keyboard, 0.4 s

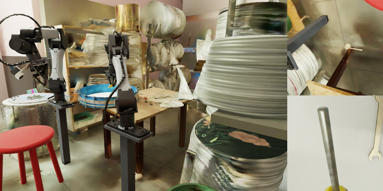R -204 196 1178, -9 98 17, 83 17 -53, 15. L -476 125 866, 42 88 -22, -52 43 74, 93. Camera 325, 0 22 98, 100 0 0

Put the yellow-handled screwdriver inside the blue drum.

R> a2 f43 s1 k2 l1 x15
